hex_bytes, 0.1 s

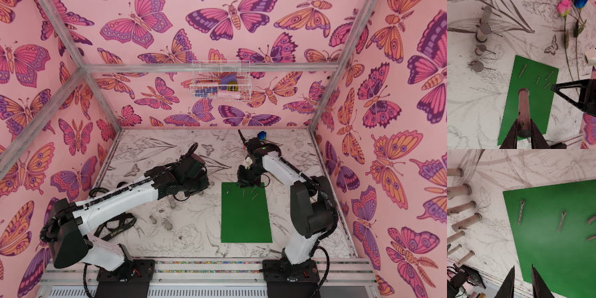R 66 775 432, -43 90 1, 89 43 -16, 18. L -74 700 396, 40 81 43, 84 -51 19, 13. Camera 882, 0 78 63, 100 1 0

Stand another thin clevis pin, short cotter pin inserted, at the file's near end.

84E8678317738128B0CD97FB7DA7F6889811751FFF
